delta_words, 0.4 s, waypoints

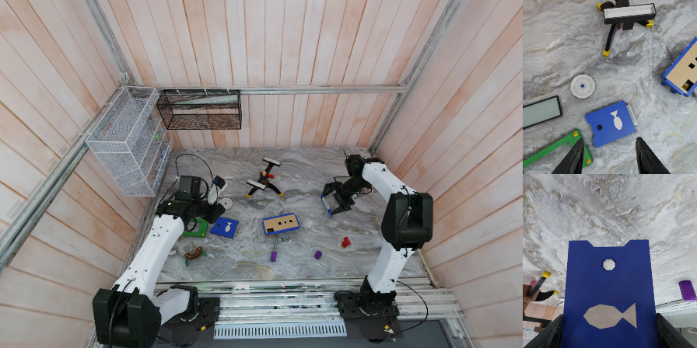R 270 775 466, -50 87 -8, 34 11 -93, 78. L -164 703 412, 34 79 50, 83 0 -56, 47. Camera 880, 0 78 63, 100 0 0

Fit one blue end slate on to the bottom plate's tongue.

R left 57 up 20 near 21 tipnear 11 cw 5 tipleft 18 close 14 L tipaway 0 close 1
